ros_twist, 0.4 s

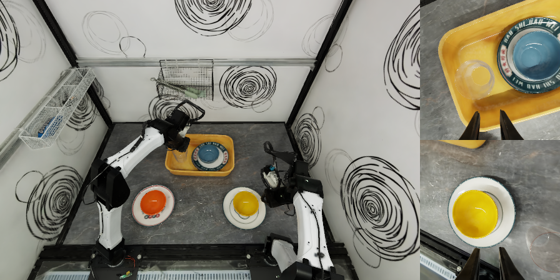R 179 -289 152, 28 31 -91, 32 -92 -22, 25. L 425 73 176, 41 -9 -91, -35 -94 -7, 22. Camera -133 -57 883, 65 -1 -76, -1 -100 1

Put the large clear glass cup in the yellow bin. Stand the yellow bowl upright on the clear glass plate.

finished: true
